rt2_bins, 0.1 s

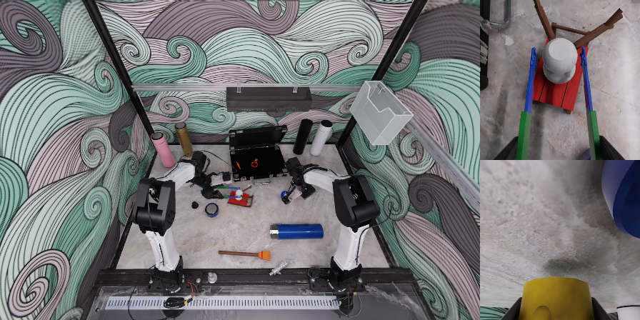R 377 -263 43, 24 -40 -88, 87 50 1, 51. L 348 146 90, 3 -61 -79, -100 -4 0, 60. Camera -131 56 876, 65 0 -76, 0 -100 -1

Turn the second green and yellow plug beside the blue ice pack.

0 126 132 128 137 132 127 148 128 128 128 128 128 128 104
